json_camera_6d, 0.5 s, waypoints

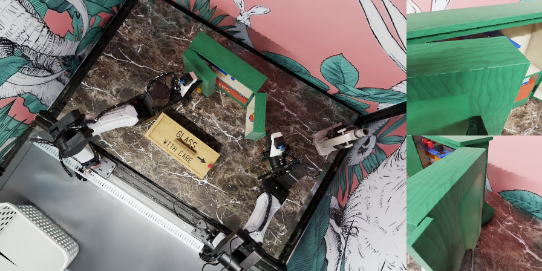R 232 -7 1044, -23 -90 38, 97 -24 3, 0. L -17 -195 1071, 81 -48 32, 53 84 -9, 0. Camera 1229, 0 -12 -99
{"right": {"position": [0.232, -0.007, 1.044], "rotation": [-0.064, -0.373, -0.926, 0.971, -0.238, 0.029], "gripper": 0.000}, "left": {"position": [-0.017, -0.195, 1.071], "rotation": [0.225, -0.249, -0.942, 0.534, 0.840, -0.094], "gripper": 0.000}}

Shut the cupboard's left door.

{"right": {"position": [0.232, -0.007, 1.044], "rotation": [-0.063, -0.373, -0.926, 0.971, -0.239, 0.030], "gripper": 0.000}, "left": {"position": [-0.002, -0.209, 1.068], "rotation": [0.210, -0.271, -0.939, 0.585, 0.805, -0.101], "gripper": 0.000}}
